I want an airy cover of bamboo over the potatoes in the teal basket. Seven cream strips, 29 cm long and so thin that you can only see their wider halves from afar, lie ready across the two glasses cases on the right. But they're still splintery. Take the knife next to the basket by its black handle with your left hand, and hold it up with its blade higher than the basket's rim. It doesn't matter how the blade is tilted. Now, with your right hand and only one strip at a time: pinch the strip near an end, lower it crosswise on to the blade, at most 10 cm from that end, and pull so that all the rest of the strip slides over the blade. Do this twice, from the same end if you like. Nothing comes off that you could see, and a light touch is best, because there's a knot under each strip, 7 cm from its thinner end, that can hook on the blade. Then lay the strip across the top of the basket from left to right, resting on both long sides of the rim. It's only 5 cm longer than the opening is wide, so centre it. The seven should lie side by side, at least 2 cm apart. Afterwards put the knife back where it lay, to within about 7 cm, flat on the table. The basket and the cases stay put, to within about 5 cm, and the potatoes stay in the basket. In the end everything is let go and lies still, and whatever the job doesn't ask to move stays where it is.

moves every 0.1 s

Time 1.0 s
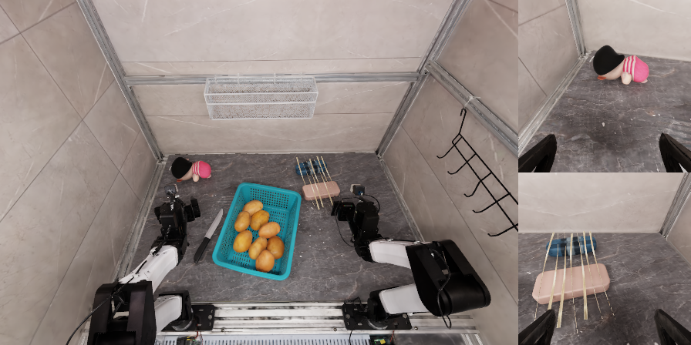C550 R588695381507530595600495494092 L427686370473539588596502529093

L503503494494505500461
L506506487489509500461
L509506482485513500480
L512502482483516500500
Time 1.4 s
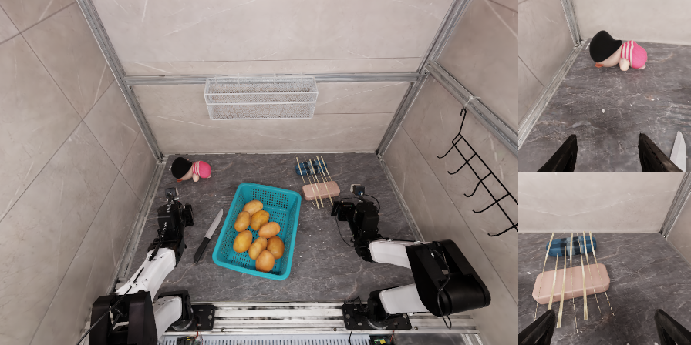C550 R588695381507530595600495494092 L428689366479548585597504522054

L513503482482518501500
L514506481481519501500
L515509478480519500500
L516508477480520500500
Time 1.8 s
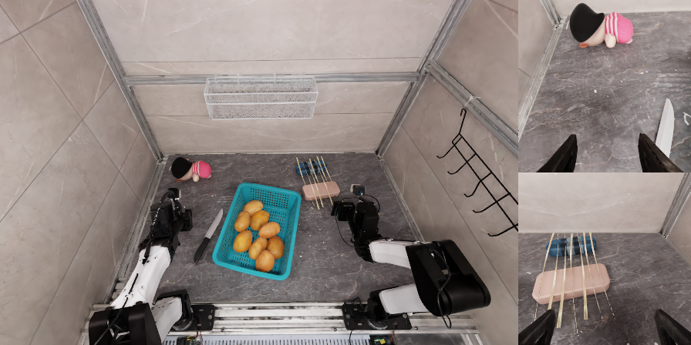C550 R588695381507530595600495494092 L431691360492564576600506506054

L516506476480520500500
L516505476481520500500
L517507475480520500500
L517511474480519500500
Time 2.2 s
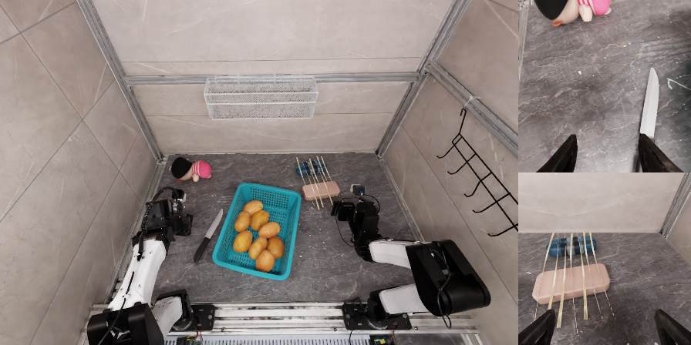C550 R588695381507530595600495494092 L434693354504577564599505488054

L517513472479519499500
L517513471480519499500
L517513471483516499500
L517512472488513499500
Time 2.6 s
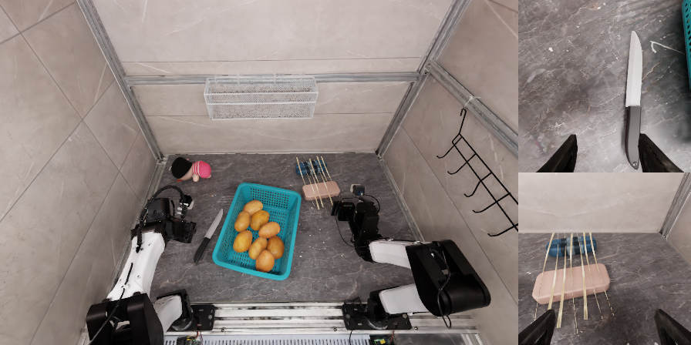C550 R588695381507530595600495494092 L438698346513588546596500473054

L514509478492510499500
L514509481495507499500
L513509483497505499500
L512509484498503499500
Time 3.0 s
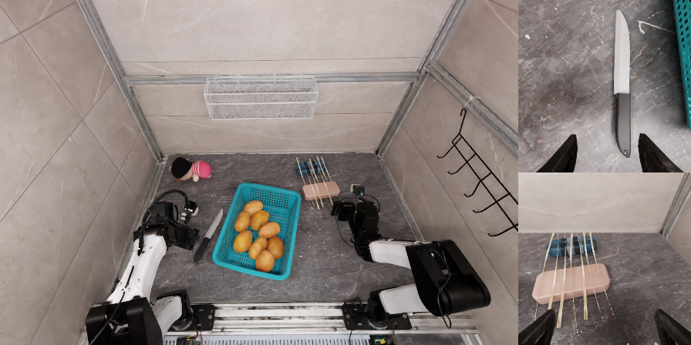C550 R588695381507530595600495494092 L441701341515590541595499467054

L509507487
L507505489
L506504491
L505504492
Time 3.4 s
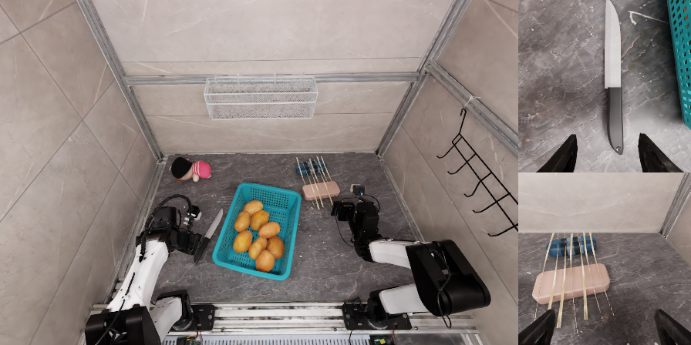C550 R588695381507530595600495494092 L444703338517590540594498466054

L504505493
L503504495
L502501497
hold
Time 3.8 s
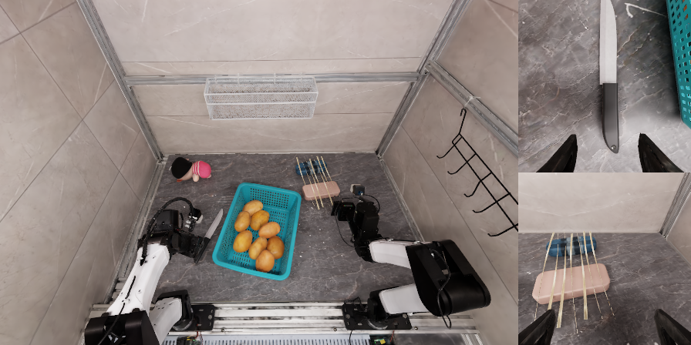C550 R588695381507530595600495494092 L445704337517590539594497466054

L500498500
hold
hold
L501501501
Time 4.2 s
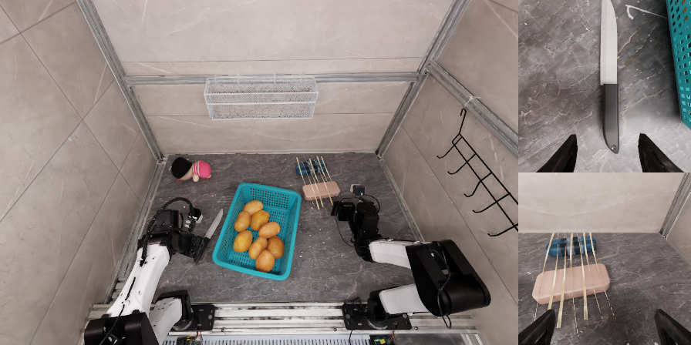C550 R588695381507530595600495494092 L445704337516590540594498466054

L502504502
L502506503
L502507504
L502508505
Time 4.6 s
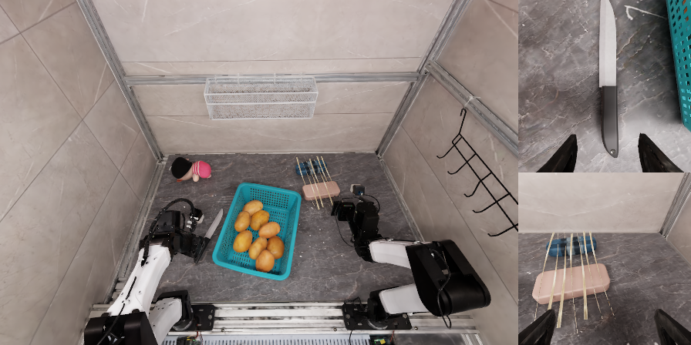C550 R588695381507530595600495494092 L446706337516590541594498466054

L502508504
L502508504
L502508505
L502508505
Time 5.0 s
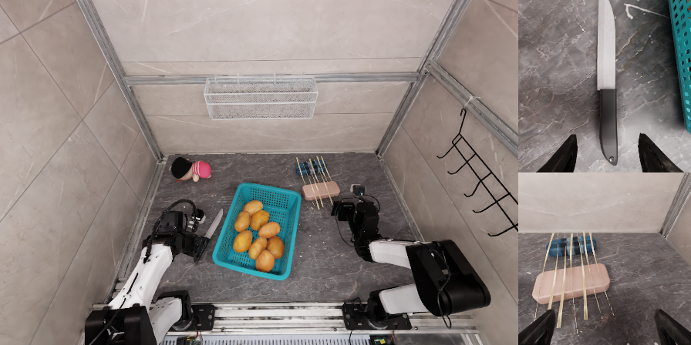C550 R588695381507531595600495494092 L446708338516590540594498466054

L502508505
L502508505500499500500
L502508505
L502508505
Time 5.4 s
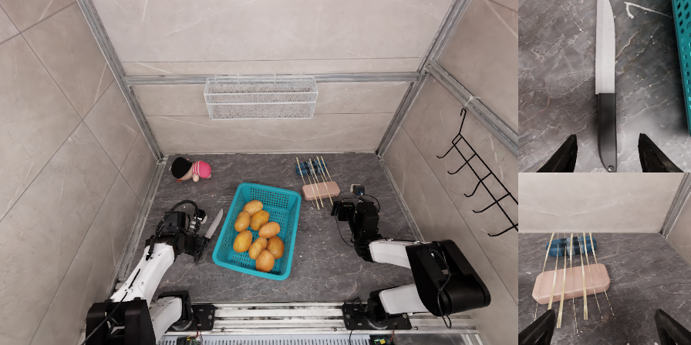C550 R588695381507531595600495494092 L447710339516590540594498466054

L502508506
L502507505
L502508505500498500500
L502508505
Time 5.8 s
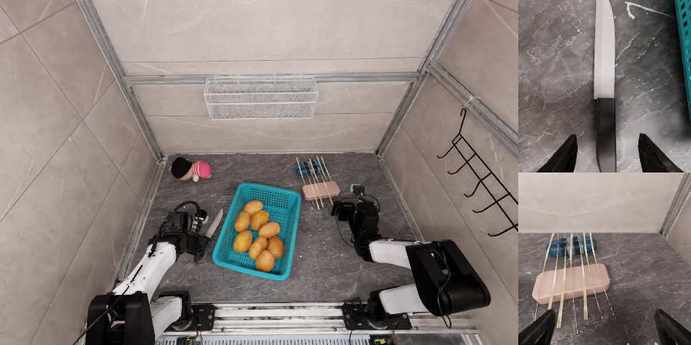C550 R588695381507531595600495494092 L448712340516590541594498467054

L502508505
L502508505
L502508505
L502508504
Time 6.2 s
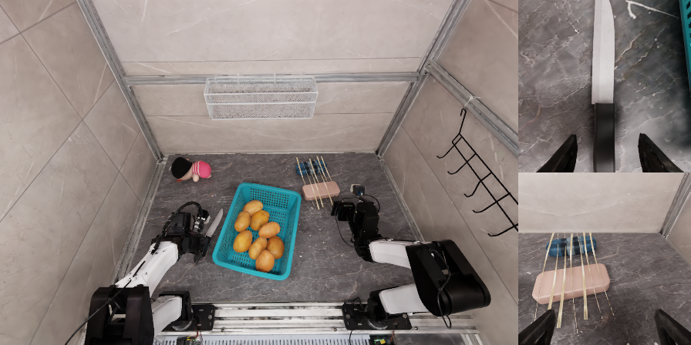C550 R588695381507531595600495494092 L449714341516590541595498468054

L501509504
L501509504
L500509503
L500509503
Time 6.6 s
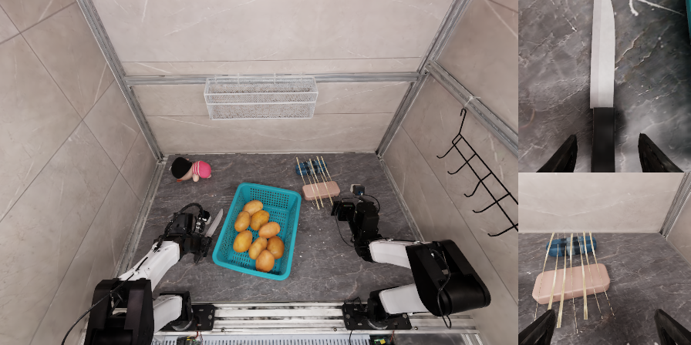C550 R588695381507531595600495494092 L449716342516590541595498468054

L500509502
L500509502
L500509501
L500510502
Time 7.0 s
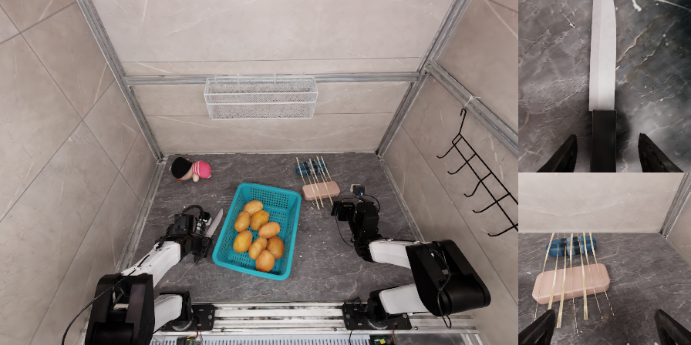C550 R588695381507531595600495494092 L449719342516590541595498468054

L500509501
L500508501
L500507502
L500507502
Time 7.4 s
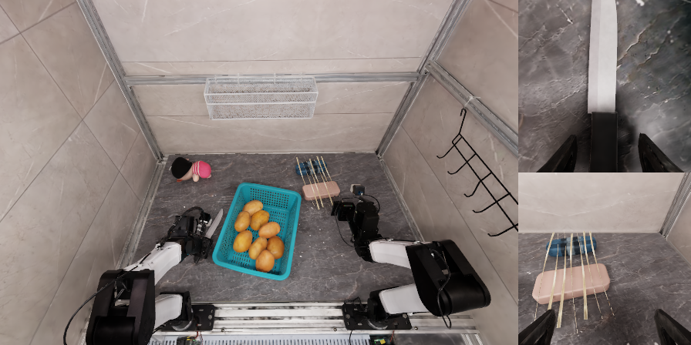C550 R588695381507531595600495494092 L450721342516590541595498468054

L500508501
L500508500
L500508500
L500508500
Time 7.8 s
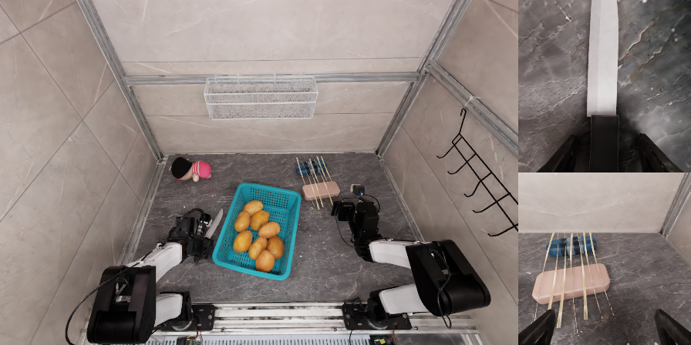C550 R588695381507531595600495494092 L450722343516589542595499468054

L500510499
L500510497
L500500500500500500500
L500500500500500500500
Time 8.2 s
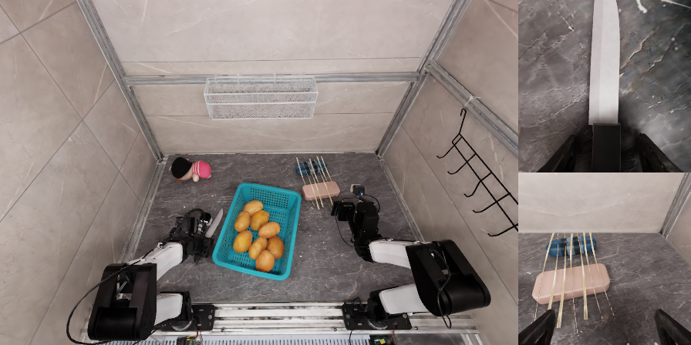C550 R588695381507531595600495494092 L450722345516588544595499468054

hold
hold
L499500496498500500460
L499500493496500501460
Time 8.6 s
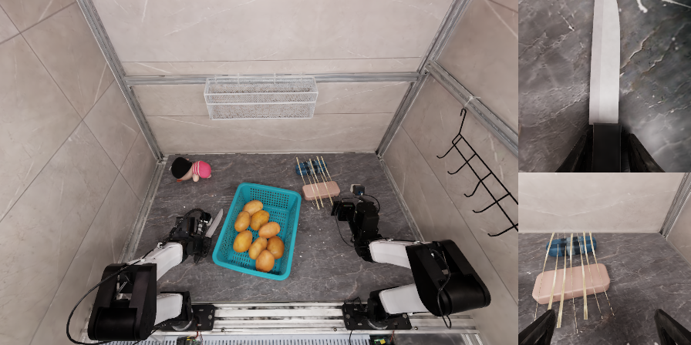C550 R588695381507531595600495494092 L450722344516588544595499468029

L499499491495500501465
L499500492495500501477
L499500493495500500478
L499501495496500500478
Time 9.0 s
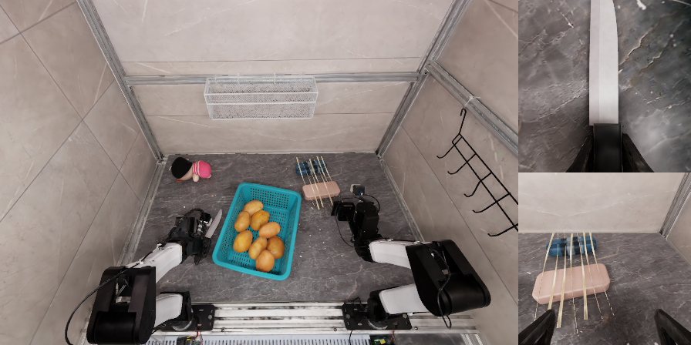C550 R588695381507531595600495494092 L450722344516589544595499468024

L499501495496500500490
L499501495496500500490
L499501495496500500490
L500501495496501500490
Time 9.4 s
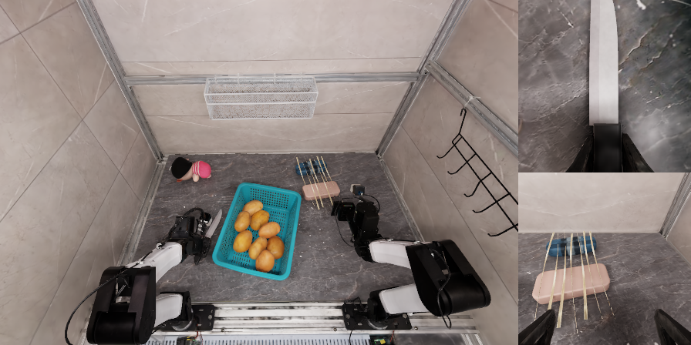C550 R588695381507531595600495494092 L450721343516589543595499468024

L500502495497501500490
L500502496
L500502497
L500502497
L500502497
L500502497
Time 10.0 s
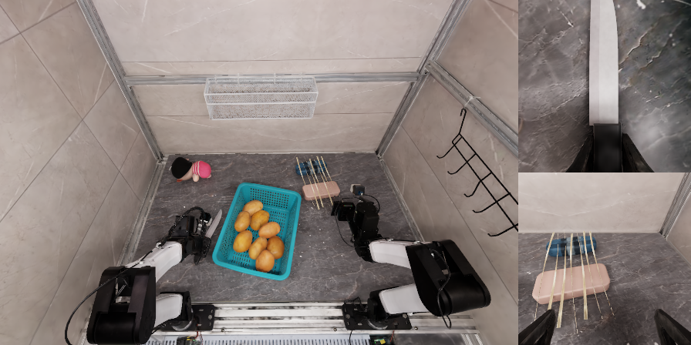C550 R588695381507531595600495494092 L450721343516589542595498468024

L500502497
L500502498
L500502498
L501502498
L501502498
L501502498
L501502498
L501502498
L500502499
L500502499
L500502499
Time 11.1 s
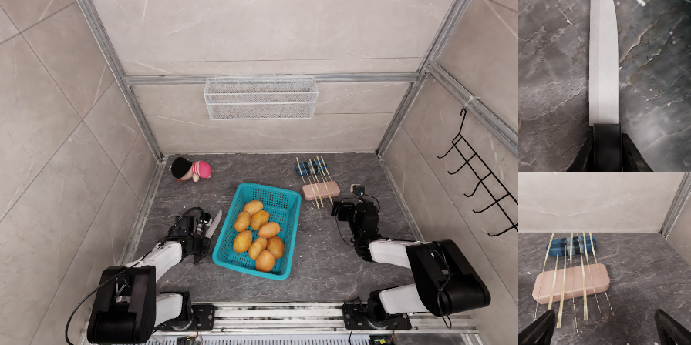C550 R588695381507531595600495494092 L450721343516590541595498468024

hold
hold
hold
R501502504494497500460 L499485500
R502503508488495499460 L498470500
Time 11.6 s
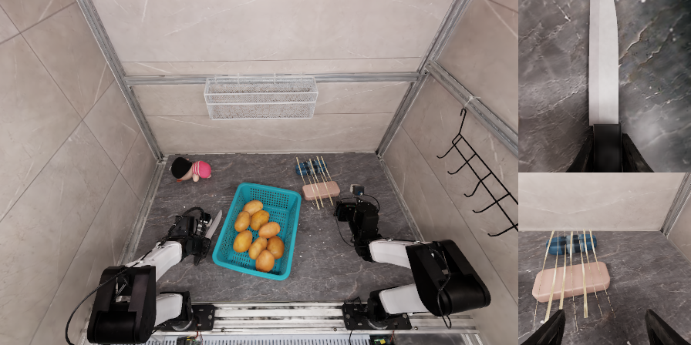C550 R588696381506534594600495496064 L450721342516591539595497468024

R501501509488494499460 L498467502
R501500508487494499465 L497458507503500499490
R500506505485493499474 L496449514506501498490
R501508505483492499491 L497441518508501497490
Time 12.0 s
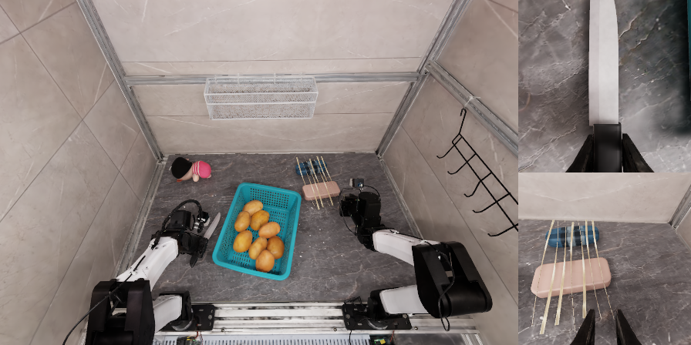C550 R588696384502544590600495501019 L449713338517593532595494468024

R501507506483492499500 L498437519509503496490
R500509505482492498500 L499438516507503495490
R500513504481491498500 L499440513506504495490
R501517504479491498500 L506440512505505493490
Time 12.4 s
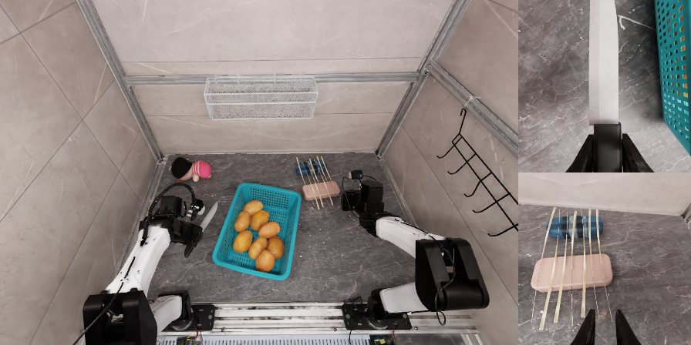C550 R589696388497556582599494508019 L447697341521593531594490466024

R502518504477490499500 L512442511504506491490
R500515502481492499500 L512455510504505492490
R500516501480491499500 L522463509502507488490
R500518500478490499500 L531467507500510485490
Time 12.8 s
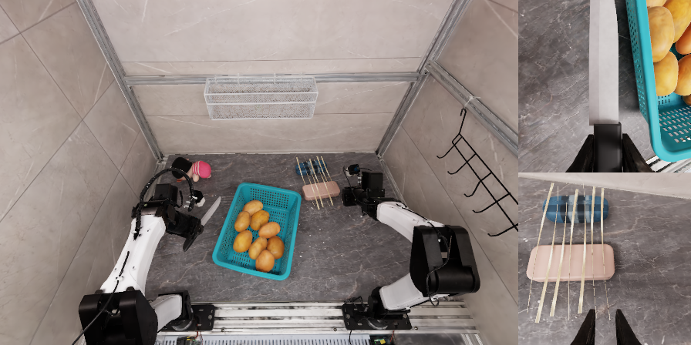C550 R590699390492570571599495516019 L451687340530592525591480463024

R502520503479490499500 L538467510500511482490
R502520501481491500500 L539467511502511482490
R501520497484492500500 L535470511503509484490
R500515495488494500500 L525474511505506488490
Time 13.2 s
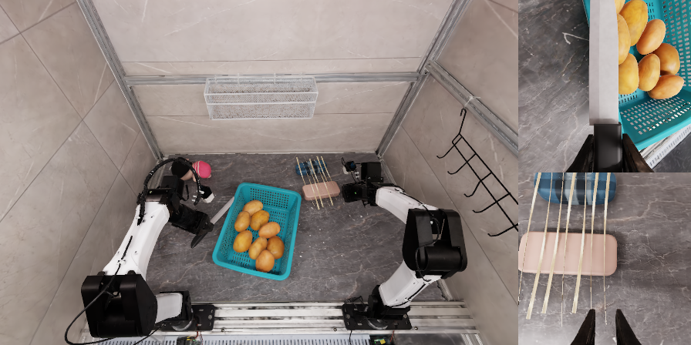C550 R591704393489581558597497524019 L460682340545588513583464457024

R500513496493496500500 L522476512506505489490
R500513498496498501500 L520476513507504490490
R501513501497498501500 L520477514507504490490
R501514502 L518477515508503491490
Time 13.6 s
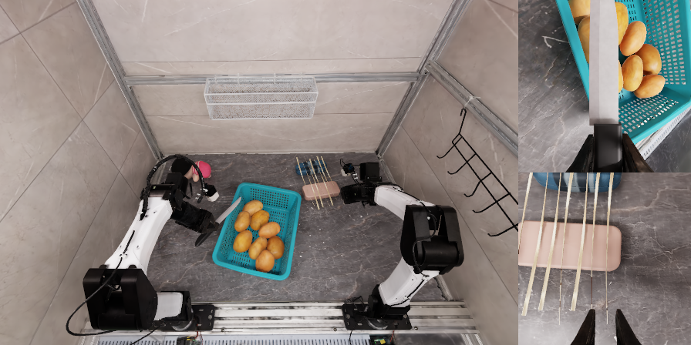C550 R590707392488583554597498526019 L465679339551586509579458455024

R502512503 L516478515508502491490
R502509504 L515479515508502492490
R502509504 L515479515507502492490
R501511503 L515479515507502492490
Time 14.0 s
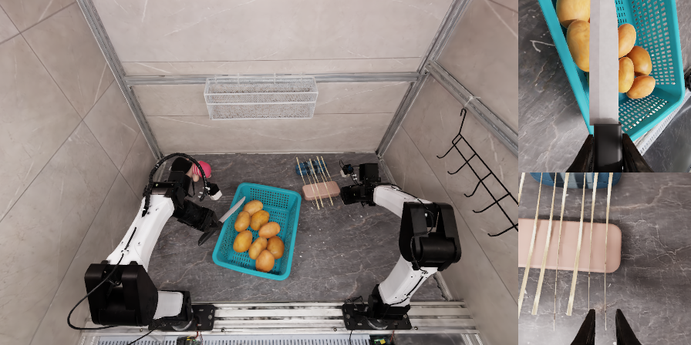C550 R591710393487583554597498526019 L467678340555583506576454454024

R501510502 L513480515508501492490
R501508500 L510481514509501494490
R501506499 L508482514509500495490
R501506498 L507483515509500495490
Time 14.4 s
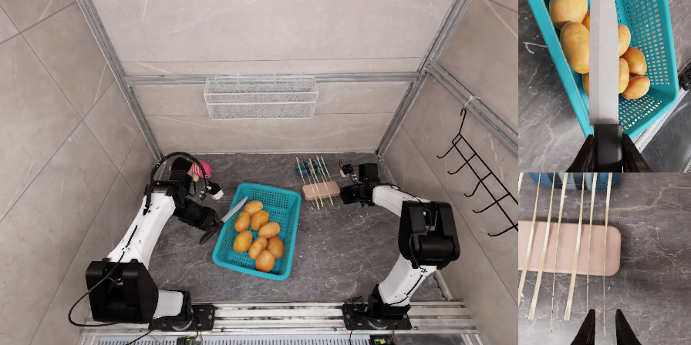C550 R591710394487583555597498526019 L469677339557582504574452454024

R501506498 L507483515509500495490
R501507498 L506483515509500495490
R501506498 L505486513508500496490
R500505498 L504491510506500498490
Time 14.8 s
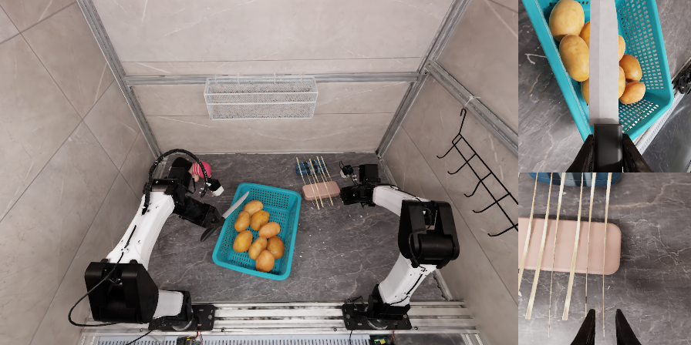C550 R591711393487583554596498526019 L470674342559580508572451451024

R499502499 L502495506504499499490
L501497503503500500490
L500498502
L499498500
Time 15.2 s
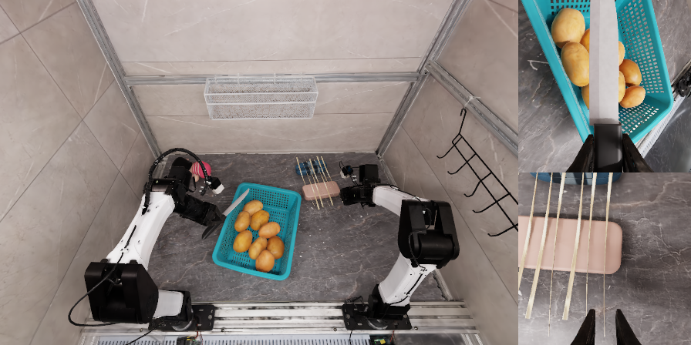C550 R591712393486583553596499527019 L470674343560580510572452451024

hold
hold
hold
hold
hold
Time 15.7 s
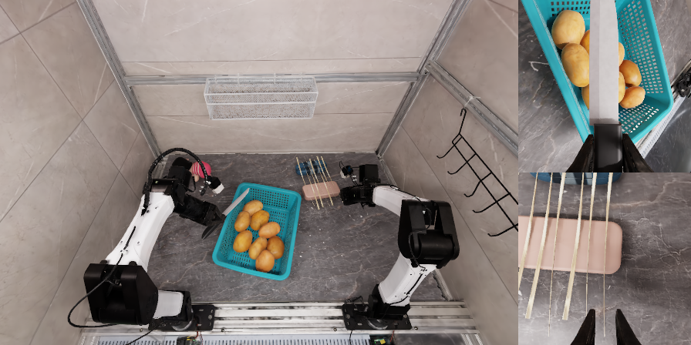C550 R591712393486583553596499527019 L470673343560579511572452450024

hold
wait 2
R501507498
R501512496
R502516495
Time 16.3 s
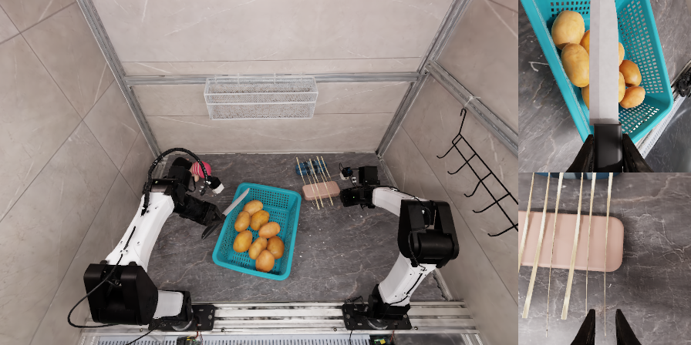C550 R591714392486584553596499527019 L470673343560579511572452450024

R502511498
R502507502
R502504504
R502506503
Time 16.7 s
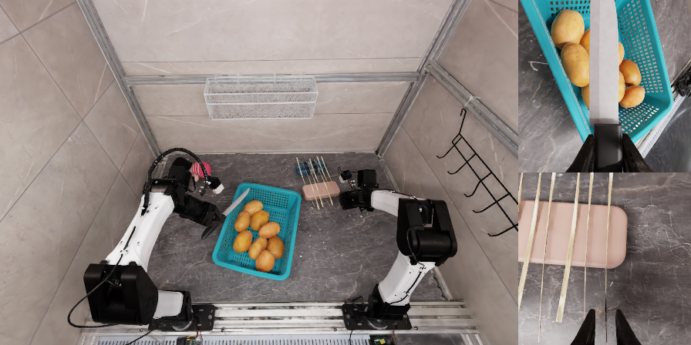C550 R591718391486584553596499527019 L470673343560580510572452450024

R502508501
R502508501
R502507501
R502504502
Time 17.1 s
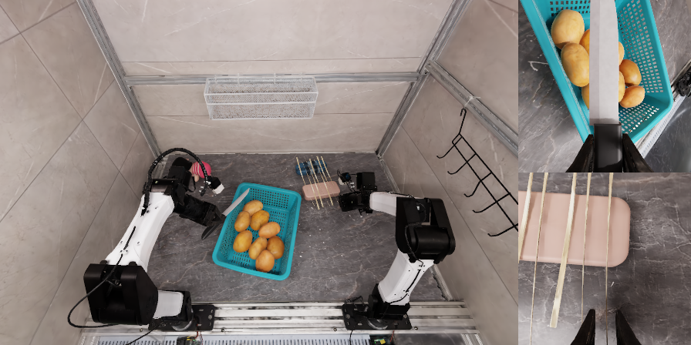C550 R591721391486584552596499527019 L470673343560580510572452450024

R502501502
R502499502
R502499502
R502499501
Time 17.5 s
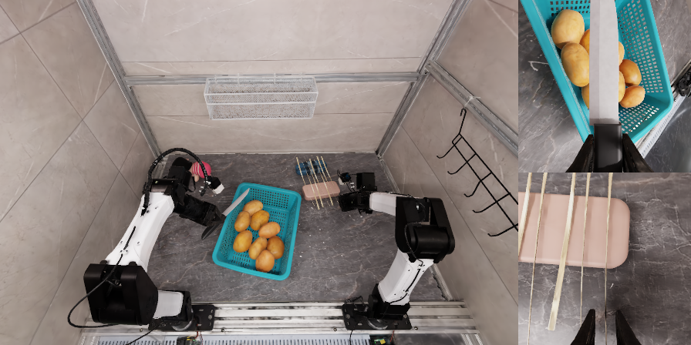C550 R591721392486584553596499527019 L470673343560580510572452450024

R502499501
hold
hold
hold
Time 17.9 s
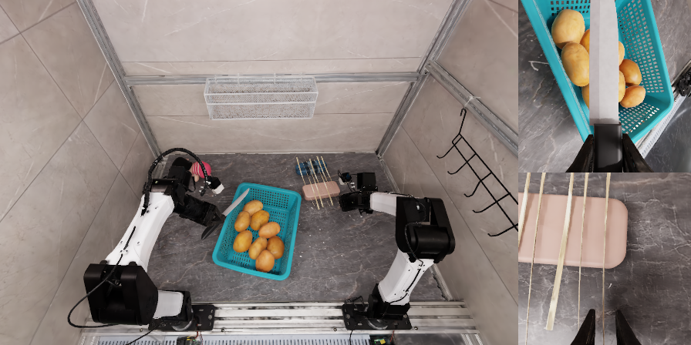C550 R592721392486584553596499527019 L470673343560580510572453450024

R500500500500499500481
R500500500500499500481
R500500500500500500495
hold
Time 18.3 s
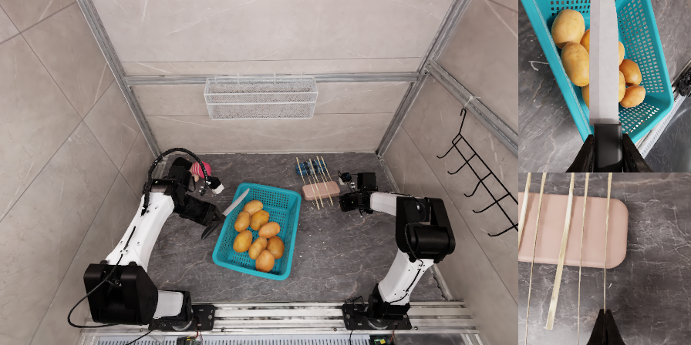C550 R592721392486583553596499527001 L470673343559580510572453450024

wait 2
R502487501502500500500
R504474501504500501500
R497454494505498501500
R489434487505496501500
R481423482505494501500
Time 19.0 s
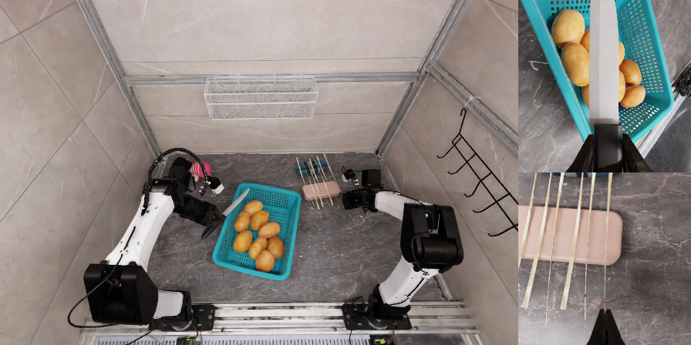C550 R592710390485581556596498528001 L470673343559580510572453450024

R477424479504494501500
R468437473501492501500
R463449467499492501500
R461463466497491500500
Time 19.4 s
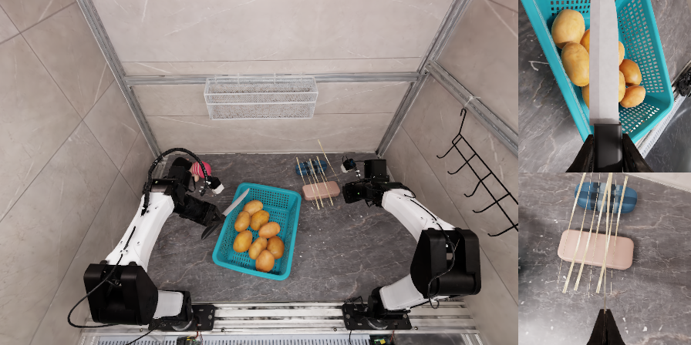C550 R583690384480578559593497536001 L470673343559580510572453450024

R462470468497490500500
R467476473497491499500
R467480475497492499500
R465481475498491499500
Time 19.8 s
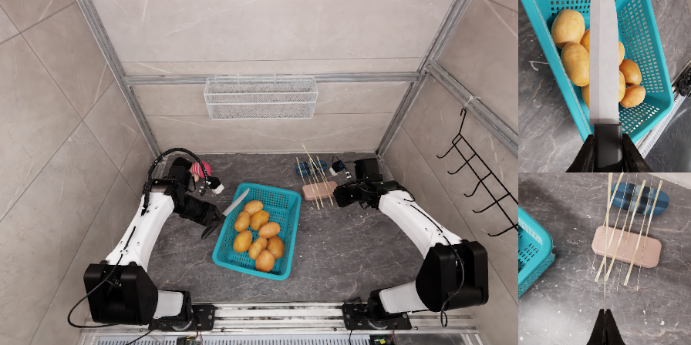C550 R571685376473580553588498547001 L470673343559580510572453450024

R462481475499491499500
R462481475500491499500
R462480476501492499500
R463480476501492499500
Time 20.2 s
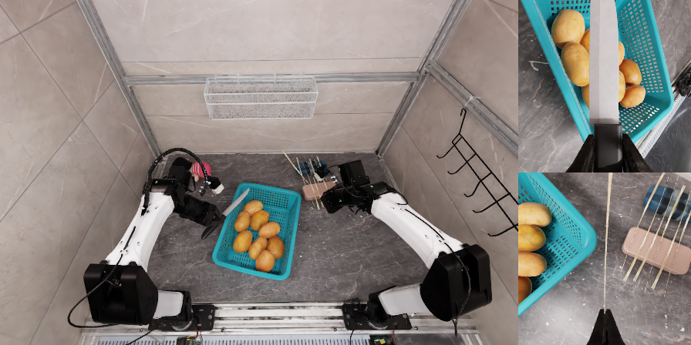C550 R557683369467582547581499559001 L470673343559580510572453450024

R477482483501496499500
R477482484502496500500
R474482482502496500500
R464480478502493500500
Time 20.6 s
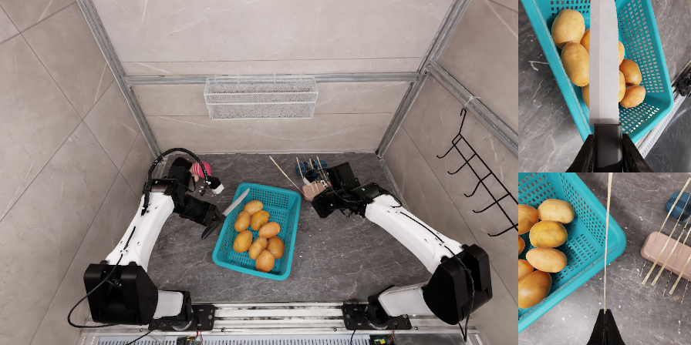C550 R548682363464583543576498565001 L470673343559580510572453450024

R474480484502495500500
R476481485502496500500
R474483483501495500500
R466484478500493499500
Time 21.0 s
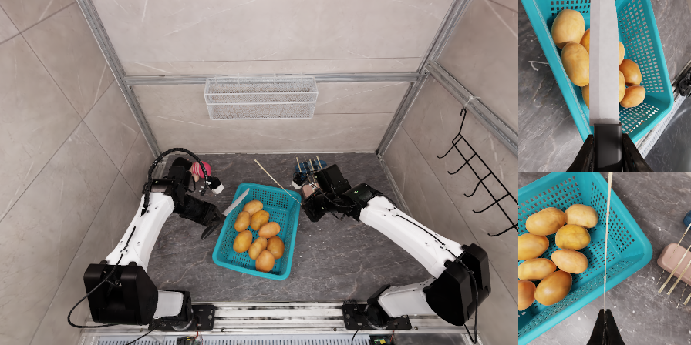C550 R538678358460582541569498572001 L470673343559580510572453450024

R475487484500495499500
R476489485499496499500
R474491484499495498500
R465488479499493499500
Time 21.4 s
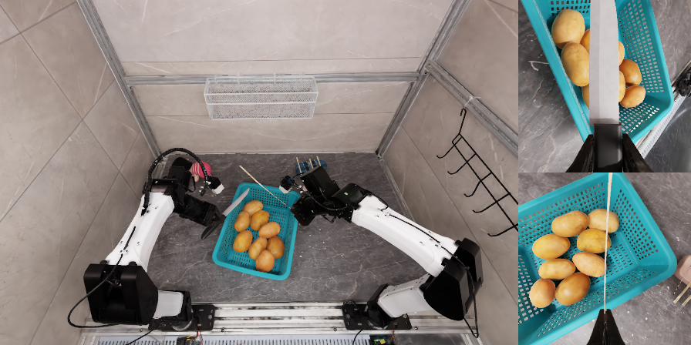C550 R528676353457583536563498578001 L470673343559580510572453450024

R474489484500495499500
R476489486500495499500
R474489486500495499500
R469489484500493499500
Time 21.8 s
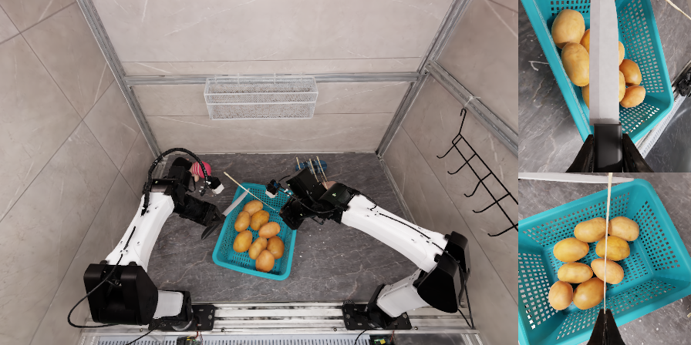C550 R518675348455583532556498583001 L470673343559580510572453450024

R475490486500495499500
R481492495
R484493502
R484494505
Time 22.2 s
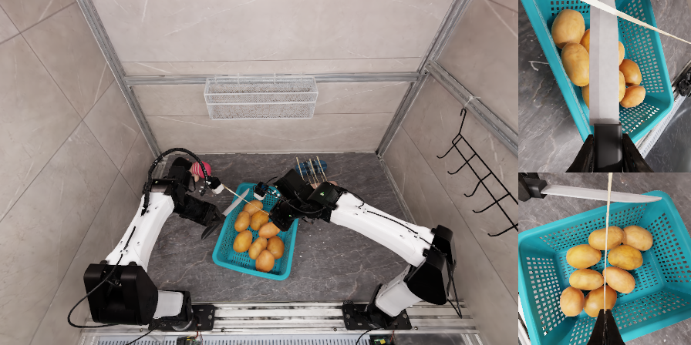C550 R511674347454584529552499586001 L470673343559580510572453450024

R487495504500501500500
R489494502
R491492501
R490492500
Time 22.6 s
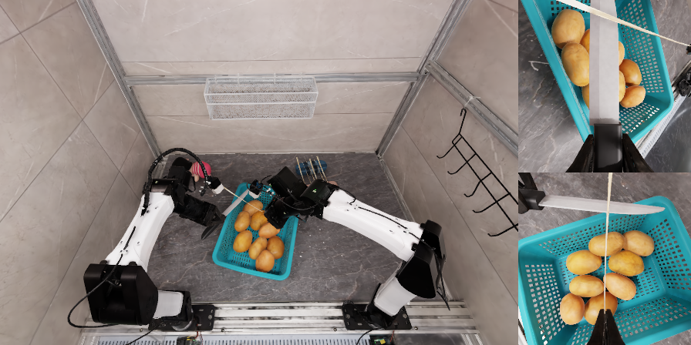C550 R507674349454584529552499586001 L470673343559580510572453450024

R490493500501500500500
R490494500
R493494500
R496493499
